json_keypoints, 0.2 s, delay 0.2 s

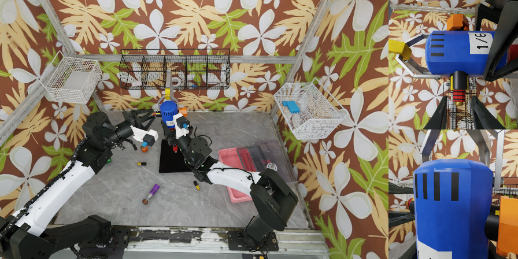R 354 36 352, 79 55 28, 57 -82 0, 62. L 341 102 388, 70 -72 -3, -5 -1 -100, 32. Camera -127 -66 871, 64 1 -77, 2 -100 0
{"right": {"points": [259.1, -29.6, 318.6, 330.0, 70.0, 352.2, 377.0, 2.9, 351.9]}, "left": {"points": [257.2, 187.5, 391.3, 339.9, 101.5, 362.1, 342.3, 101.9, 414.3]}}

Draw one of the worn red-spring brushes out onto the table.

{"right": {"points": [259.1, -29.4, 318.6, 333.3, 65.4, 352.3, 373.6, 7.9, 352.0]}, "left": {"points": [258.5, 183.3, 398.6, 341.5, 96.3, 374.2, 341.9, 97.4, 425.5]}}
